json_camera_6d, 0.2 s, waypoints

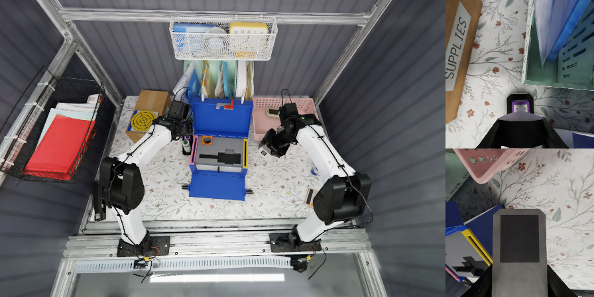R 184 0 799, -35 32 88, 77 63 8, 50. L -184 -95 879, -4 -10 99, 100 -8 3, 42. Camera 850, 1 -46 -89
{"right": {"position": [0.184, 0.000, 0.799], "rotation": [0.529, -0.704, 0.474, 0.771, 0.632, 0.077], "gripper": 0.050}, "left": {"position": [-0.184, -0.095, 0.879], "rotation": [-0.072, -0.992, -0.104, 0.997, -0.075, 0.031], "gripper": 0.042}}

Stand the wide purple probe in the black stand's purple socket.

{"right": {"position": [0.184, 0.000, 0.799], "rotation": [0.527, -0.705, 0.474, 0.772, 0.631, 0.079], "gripper": 0.009}, "left": {"position": [-0.183, -0.094, 0.886], "rotation": [-0.073, -0.991, -0.113, 0.997, -0.077, 0.029], "gripper": 0.000}}
